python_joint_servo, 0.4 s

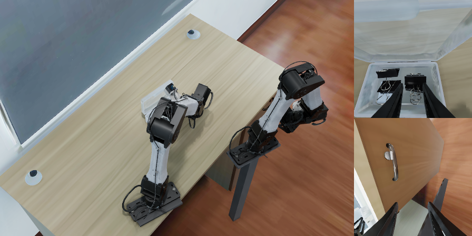R joints -95 106 37 -36 -35 -28, 83 -418 -39, 60 17 -78, -74 -25 -62, 59. L joints -57 107 62 -25 -43 -60, 306 -25 55, 71 17 -69, 20 -98 -4, 40. Camera -615 488 1553, 48 -28 -83, -50 -86 0
right.servo_j([-1.660, 1.858, 0.644, -0.632, -0.618, -0.490])
right.gripper.move(0.059)
left.servo_j([-0.992, 1.871, 1.083, -0.436, -0.752, -1.042])
left.gripper.move(0.040)

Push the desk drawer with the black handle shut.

right.servo_j([-1.779, 1.723, 0.808, -1.060, -0.545, -0.679])
left.servo_j([-1.067, 1.727, 1.284, -0.828, -0.777, -1.147])
